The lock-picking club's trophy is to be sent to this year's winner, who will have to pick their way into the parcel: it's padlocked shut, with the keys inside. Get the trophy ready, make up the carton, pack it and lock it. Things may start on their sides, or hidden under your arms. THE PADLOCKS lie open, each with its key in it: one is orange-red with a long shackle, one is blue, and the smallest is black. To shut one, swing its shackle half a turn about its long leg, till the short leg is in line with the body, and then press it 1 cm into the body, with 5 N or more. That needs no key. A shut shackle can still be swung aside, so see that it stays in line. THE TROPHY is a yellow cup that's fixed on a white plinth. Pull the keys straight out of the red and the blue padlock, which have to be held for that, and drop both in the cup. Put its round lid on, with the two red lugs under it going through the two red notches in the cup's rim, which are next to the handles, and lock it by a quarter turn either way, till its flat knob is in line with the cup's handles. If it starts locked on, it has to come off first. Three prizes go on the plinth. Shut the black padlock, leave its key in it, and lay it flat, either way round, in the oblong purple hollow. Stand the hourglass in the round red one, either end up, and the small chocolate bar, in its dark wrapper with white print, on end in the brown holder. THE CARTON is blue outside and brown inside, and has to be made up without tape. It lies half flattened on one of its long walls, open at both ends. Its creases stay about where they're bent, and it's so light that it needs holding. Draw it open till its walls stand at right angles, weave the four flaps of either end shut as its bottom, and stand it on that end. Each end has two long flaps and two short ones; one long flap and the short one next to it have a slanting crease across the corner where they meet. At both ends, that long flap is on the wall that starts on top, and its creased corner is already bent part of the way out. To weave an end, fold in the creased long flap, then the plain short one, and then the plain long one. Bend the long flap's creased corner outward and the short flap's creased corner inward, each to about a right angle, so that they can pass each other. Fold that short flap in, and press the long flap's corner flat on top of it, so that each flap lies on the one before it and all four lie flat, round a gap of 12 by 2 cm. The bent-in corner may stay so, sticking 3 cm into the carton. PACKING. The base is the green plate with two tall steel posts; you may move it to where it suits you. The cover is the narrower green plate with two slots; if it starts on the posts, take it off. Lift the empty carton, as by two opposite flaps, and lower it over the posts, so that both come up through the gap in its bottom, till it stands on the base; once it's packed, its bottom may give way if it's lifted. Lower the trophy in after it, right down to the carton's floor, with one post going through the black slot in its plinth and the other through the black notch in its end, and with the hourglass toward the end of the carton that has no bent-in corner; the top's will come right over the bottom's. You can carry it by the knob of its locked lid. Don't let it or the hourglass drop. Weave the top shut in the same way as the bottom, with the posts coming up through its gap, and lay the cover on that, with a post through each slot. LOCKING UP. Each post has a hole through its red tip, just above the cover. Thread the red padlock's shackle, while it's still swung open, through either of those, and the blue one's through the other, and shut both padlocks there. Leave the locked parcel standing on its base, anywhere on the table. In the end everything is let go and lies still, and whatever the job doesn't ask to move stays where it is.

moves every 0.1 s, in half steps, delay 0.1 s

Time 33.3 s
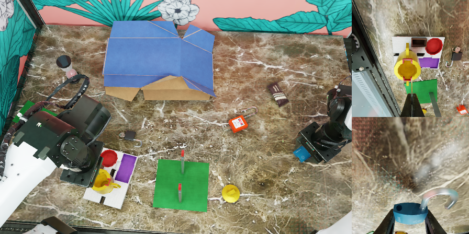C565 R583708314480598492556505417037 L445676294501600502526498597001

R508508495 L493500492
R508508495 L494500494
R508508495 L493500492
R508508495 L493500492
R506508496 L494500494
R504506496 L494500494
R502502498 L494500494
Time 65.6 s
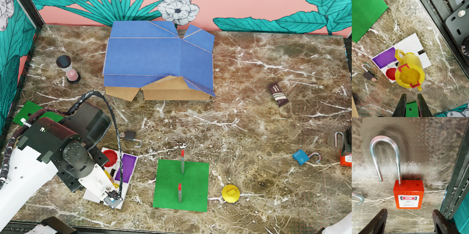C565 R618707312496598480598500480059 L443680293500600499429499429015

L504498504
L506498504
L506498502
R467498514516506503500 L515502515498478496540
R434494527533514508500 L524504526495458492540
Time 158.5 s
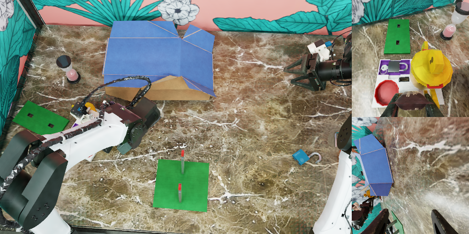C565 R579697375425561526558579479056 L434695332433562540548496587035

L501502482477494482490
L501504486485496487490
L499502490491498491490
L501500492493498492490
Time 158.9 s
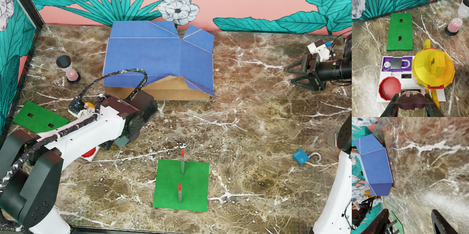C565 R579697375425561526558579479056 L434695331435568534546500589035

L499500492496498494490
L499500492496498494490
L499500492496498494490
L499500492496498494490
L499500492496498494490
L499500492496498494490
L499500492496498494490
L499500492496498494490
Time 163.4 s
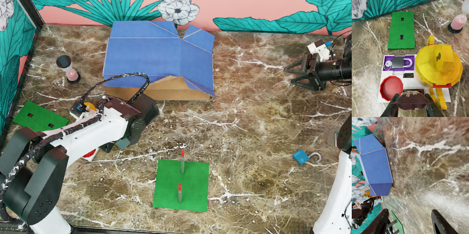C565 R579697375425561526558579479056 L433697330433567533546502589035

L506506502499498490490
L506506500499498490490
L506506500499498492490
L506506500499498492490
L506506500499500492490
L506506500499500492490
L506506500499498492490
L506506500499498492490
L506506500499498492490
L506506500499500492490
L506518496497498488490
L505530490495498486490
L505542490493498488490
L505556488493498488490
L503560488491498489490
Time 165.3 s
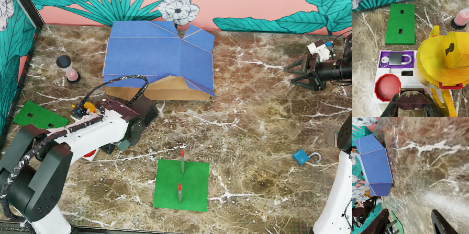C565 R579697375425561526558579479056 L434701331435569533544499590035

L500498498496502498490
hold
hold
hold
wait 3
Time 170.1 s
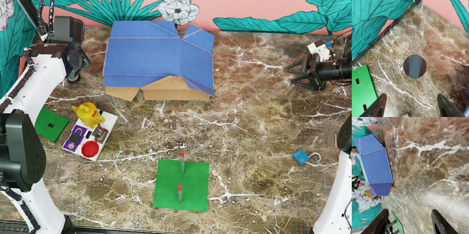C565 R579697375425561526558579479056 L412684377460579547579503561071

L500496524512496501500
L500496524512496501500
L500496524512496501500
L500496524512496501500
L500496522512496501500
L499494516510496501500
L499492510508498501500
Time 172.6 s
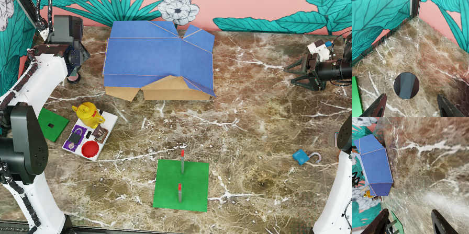C565 R579697375425561526558579479056 L409686386459573554577496564071

L491522539504508496500
L496510532504508496500
L500500526504508496500
L502498522504508496500
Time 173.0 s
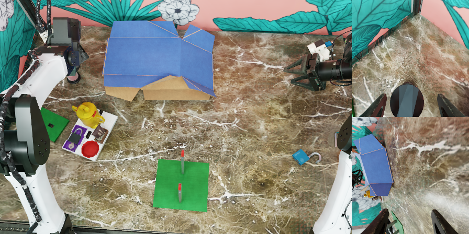C565 R579697375425561526558579479056 L406691389458573554577497564071

L500512504496506498500
L495526486488504501500
L497528486488504501500
L497526486488504501500
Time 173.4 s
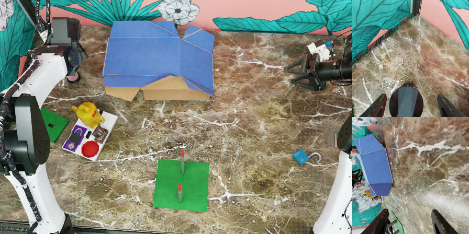C565 R579697375425561526558579479056 L406692389459573554577497564071

L497522490490502501500
L497518492490502501500
L495518492490502501500
L497518492492502501500
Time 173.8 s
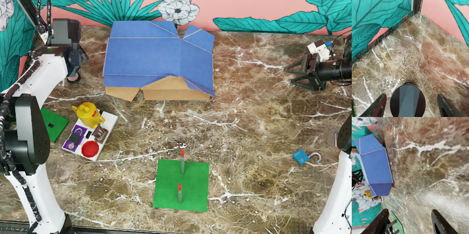C565 R579697375425561526558579479056 L406693389459574553577498563071

L498516494492502501500
L498514494492502501500
L496514494492502501500
L496514494492502501500
L498514494492502501500
L498514494492502501500
L498514496492502501500
L496514496492502501500
L498514496494502500500
L496512496494502500500
L498510496494502500500
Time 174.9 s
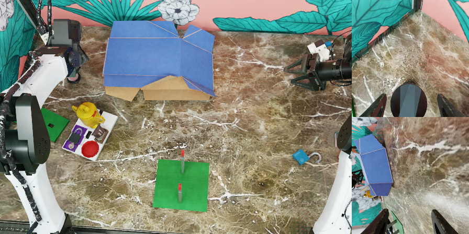C565 R579697375425561526558579479056 L406693388459575552577499563071

L496512496494502500500
L496512496494502500500
L496512496494502500500
L498512496494502500500
L496510496494502500500
L498510496494502500500
L498510496494502500500
L498510496494502500500
L498512498494504500500
L498512500492506499500
L498510500492506499500
L500506502494504498500
L502498504500502498500
L504494504
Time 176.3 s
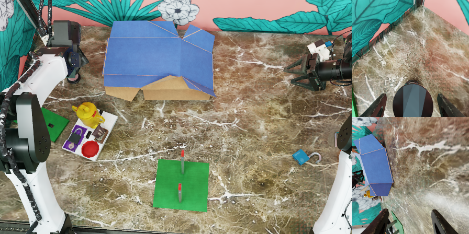C565 R579697375425561526558579479056 L405695387458576550578501563071

L504494504
L502494504
L502494504
L504494504
L504494504
L502494504
L504494504
L504494504
L504494504
L504494504
L504494504
L504494504
L502494504
L505470512510502497500
L507448522518504495500
L507448522516504495500
L509450519516504495500
L505474510508502497500
L502498500500500498500
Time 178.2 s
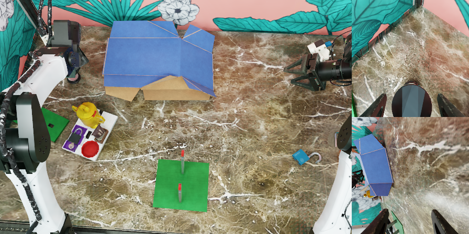C565 R579697375425561526558579479056 L405695388458576550578501563071

hold
L502496500
L502496500
L502496500
L502496500
L502496500
L502496500
L502496500
L502496502
L502494502
L502494502
L502494504
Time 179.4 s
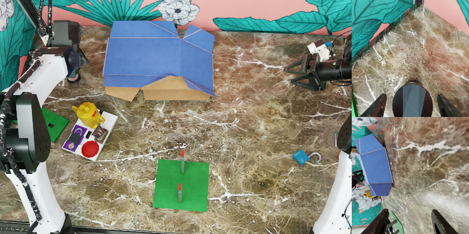C565 R579697375425561526558579479056 L405695387458576550578501563071

L502494504
L505478508508502497500
L507460514514504497500
L507462514512502497500
L505462512512502497500
L503478508508502499500
L500496502502500500500
L500494502
L500494504
L500494504
L500494504
L500494504
L500494504
L500494504
L500494502
L500494502
L500494504
L500494504
L500494502
L500494502
L500480504506500500460
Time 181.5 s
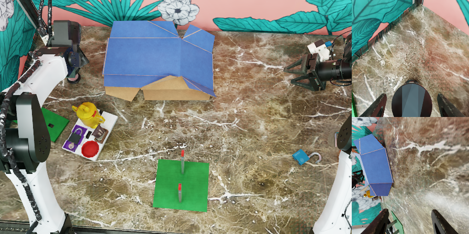C565 R579697375425561526558579479056 L405695387459576550578501563071

L500464504508500499460
L500468502506500500477
L502470498504500500485
L503456490500504496485
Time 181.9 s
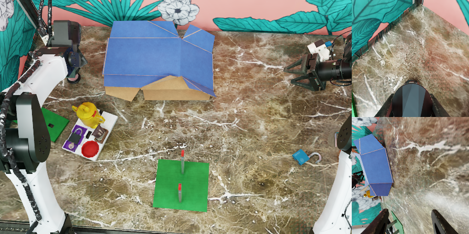C565 R579697375425561526558579479056 L405695387459576550578501563045

L507442483496508494485
L501430450489520489490
L491420422485532483490
L481420393483544481490
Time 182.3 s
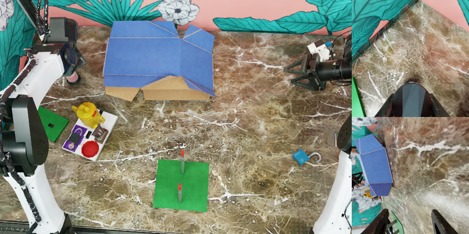C565 R579697375425561526558579479056 L406691384464580548581501559045

L480430377479552479490
L497450368478560477490
L513460367478568475490
L533468363484576473490
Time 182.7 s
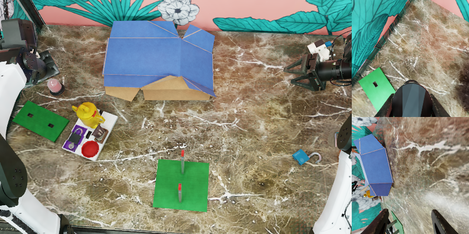C565 R579697375425561526558579479056 L399678366481586547590496544045

L543468363490580471490
L559474368500584470490
L572478375510588467490
L591490396522590470490
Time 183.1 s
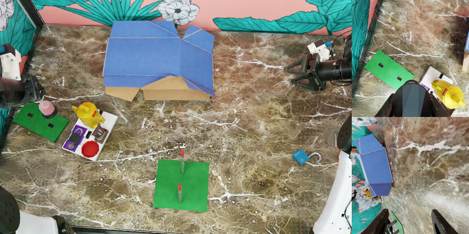C565 R579697375425561526558579479056 L400673345506589545598486514045

L602500413534590472490
L618516434542586475490
L625526449547580479490
L608542469541562483490
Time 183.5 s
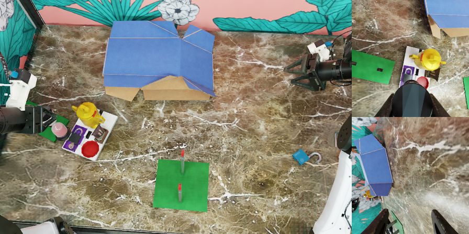C565 R579697375425561526558579479056 L412676330534582546594475476045

L587552482533546488490
L554538496524530492490
L530522504518516495490
L515504509514510499490
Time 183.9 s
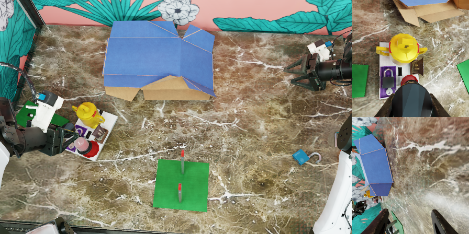C565 R579697375425561526558579479056 L423686324546576545586474457045

L510500505508506499490
L512498499506506498490
L512500499504506498490
L512500497504506498490
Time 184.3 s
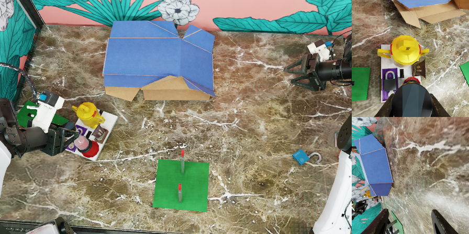C565 R579697375425561526558579479056 L423686325545576547586476455045

L512500497504506498490
L512500497504506498490
L512500497504506498490
L512500497504506498490
L512498499504506498490
L510498499504504496490
L508496501
L506496502
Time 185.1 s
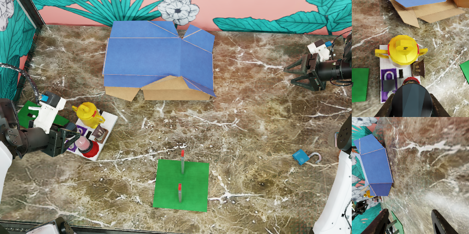C565 R579697375425561526558579479056 L423687325546576547586477454045

L506496502
L506496502
L506496502
L506496500
L506496500
L506496500
L506496500
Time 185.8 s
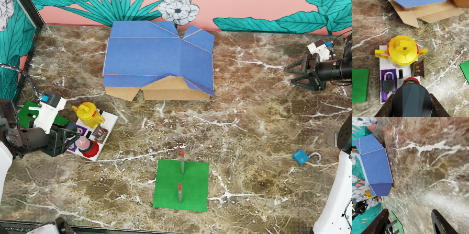C565 R579697375425561526558579479056 L424687325546575547585477453045

L506496500
L508502503504504498490
L508508505508504497490
L510512503508504497490
L512514499506504496490
L508504501506504496490
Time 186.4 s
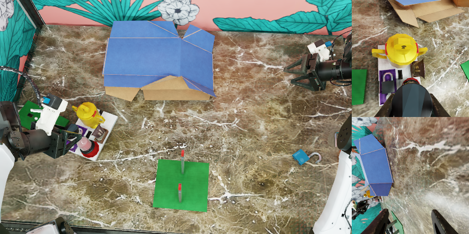C565 R579697375425561526558579479056 L424689325547575547585477452045

L506498504504504498490
L502498502502502498490
L500500498498500500490
hold
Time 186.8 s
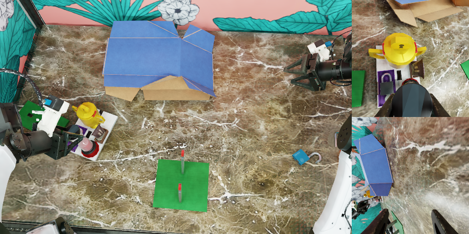C565 R579697375425561526558579479056 L425689325548574548584477451045

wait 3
L498516502494498500490
L496532504492498501490
L487538509494496504490
L475540512499494510490
L481522509511494521490
L491506511520494531490
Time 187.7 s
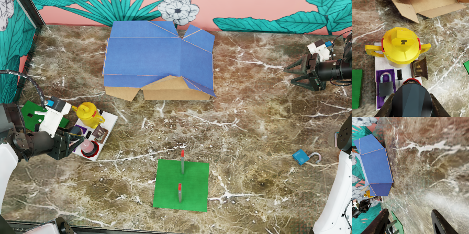C565 R579697375425561526558579479056 L424693325548575546584476452045

L498500506525492536490
L500496506525490536490
L498500504518488529490
L500502504514488523490
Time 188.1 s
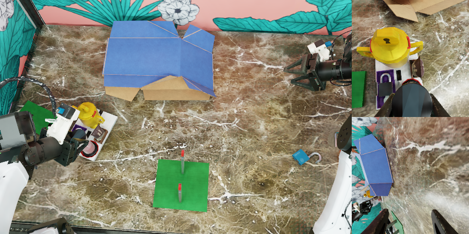C565 R579697375425561526558579479056 L427694323538576553585494448045

L495502508509488515490
L489502511507488510490
L492504507502494502490
L500506498498498498490
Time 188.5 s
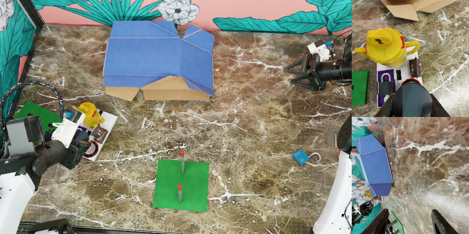C565 R579697375425561526558579479056 L429694322532576556586501449045

L500506498
L500506498
L500506500
L502504500
L502506500
L500506500
L500506500
L500506500
L500506500
L498506500
L498506500
L500506500
L502506500
L502514498496500498523
L502522496492500497523
L503526490488500497518
